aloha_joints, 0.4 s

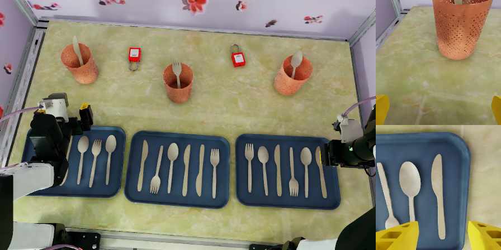R joints -24 95 69 -61 -2 -27, 273 -430 92, 5 0 -100, 2 -100 0, 46. L joints 3 91 21 44 -6 0, 379 351 75, 88 18 -43, 17 -98 -5, 94. Camera 57 -23 879, 34 1 -94, 7 -100 1
[0.051, 1.585, 0.372, 0.774, -0.111, 0.001, 1.00, -0.419, 1.653, 1.200, -1.063, -0.029, -0.467, 0.49]

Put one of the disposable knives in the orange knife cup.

[0.051, 1.585, 0.372, 0.774, -0.111, 0.001, 1.00, -0.420, 1.659, 1.207, -1.084, -0.027, -0.477, 0.49]
